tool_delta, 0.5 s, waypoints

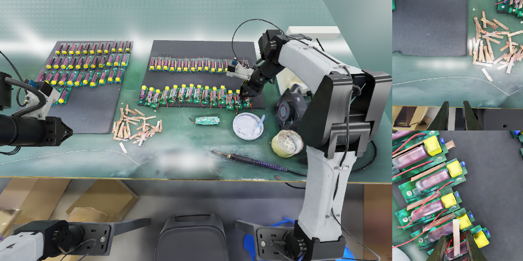R 180 532 421, -30 94 14, 47 1 88, 27. L -360 402 189, 0 92 40, 100 0 0, 19. Camera 566, -1 90 43, 100 1 0

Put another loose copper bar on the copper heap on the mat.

R500500500500500500501 L506489491499502502501
